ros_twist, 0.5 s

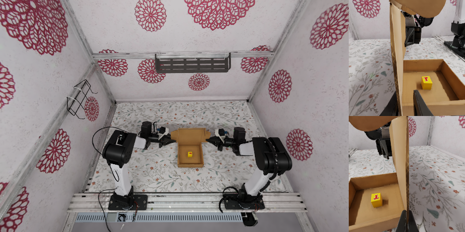R 320 -152 103, 26 95 -16, 97 -26 0, 2. L 323 57 107, -5 -99 -11, -100 5 -3, 21. Camera -126 41 891, 63 1 -78, -1 -100 -2

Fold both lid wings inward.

right_twist: {linear: {x: -0.002, y: 0.002, z: 0.000}, angular: {x: 0.00, y: 0.00, z: 0.00}}
right_gripper: {position: 0.000}
left_twist: {linear: {x: 0.000, y: -0.001, z: 0.000}, angular: {x: 0.00, y: 0.00, z: 0.01}}
left_gripper: {position: 0.022}
